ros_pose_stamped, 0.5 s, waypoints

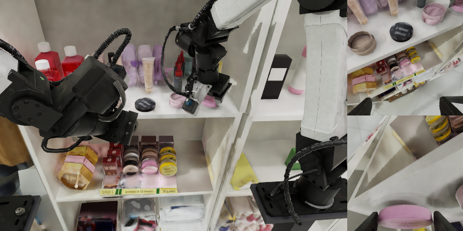R 340 -181 26, 24 -21 -95, 63 77 -1, 66. L 189 69 70, 72 -32 -61, -43 -90 -4, 79. Camera -256 4 421, 79 -11 -60, -10 -99 5
right_pose: {position: {x: 0.3403, y: -0.1813, z: 0.0256}, orientation: {x: 0.332, y: 0.929, z: -0.059, w: 0.151}}
right_gripper: {position: 0.0658}
left_pose: {position: {x: 0.1890, y: 0.0687, z: 0.0702}, orientation: {x: 0.874, y: -0.208, z: 0.433, w: 0.078}}
left_gripper: {position: 0.0791}

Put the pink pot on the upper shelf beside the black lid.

right_pose: {position: {x: 0.3478, y: -0.1809, z: 0.0122}, orientation: {x: 0.329, y: 0.929, z: -0.060, w: 0.159}}
right_gripper: {position: 0.0629}
left_pose: {position: {x: 0.1925, y: 0.0649, z: 0.0934}, orientation: {x: 0.856, y: -0.191, z: 0.469, w: 0.102}}
left_gripper: {position: 0.0797}
